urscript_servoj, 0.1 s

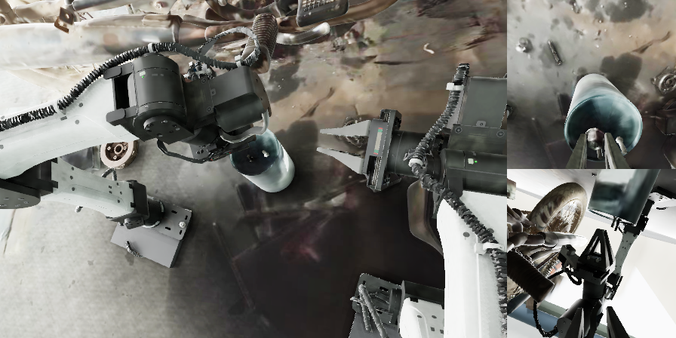R joints 6 67 44 -36 -81 103, 198 -100 244, -3 99 -14, -94 -7 -32, 22. L joints -58 91 86 -82 -12 -92, 183 63 189, 20 6 -98, 57 -82 6, 17. Camera 49 -192 712, 16 37 -92, 33 -90 -30
servoj([0.1114, 1.1723, 0.7727, -0.6270, -1.4132, 1.7899]) # right
rq_move(195) # right
servoj([-1.0069, 1.5929, 1.5020, -1.4241, -0.2030, -1.6110]) # left
rq_move(208) # left

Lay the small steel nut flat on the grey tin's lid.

servoj([-1.0078, 1.6328, 1.5175, -1.4267, -0.2044, -1.6300]) # left
rq_move(255) # left
